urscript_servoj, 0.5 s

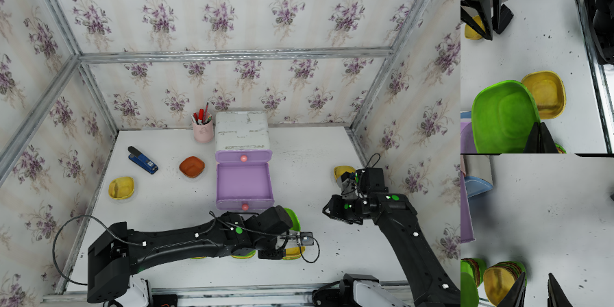R joints -5 60 49 -57 -17 11, 232 -275 142, 40 26 -88, -15 -93 -34, 26. L joints -72 91 72 -29 -4 28, 141 -107 161, 26 -59 -76, -94 4 -34, 4. Camera -129 51 877, 64 -2 -77, -3 -100 0
servoj([-0.0864, 1.0450, 0.8576, -0.9916, -0.2937, 0.1967]) # right
rq_move(184) # right
servoj([-1.2649, 1.5907, 1.2634, -0.5029, -0.0749, 0.4825]) # left
rq_move(245) # left

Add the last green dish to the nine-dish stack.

servoj([-0.1461, 1.0973, 0.9190, -1.0081, -0.3129, 0.1729]) # right
rq_move(182) # right
servoj([-1.2694, 1.6316, 1.2387, -0.4177, -0.0139, 0.5289]) # left
rq_move(255) # left
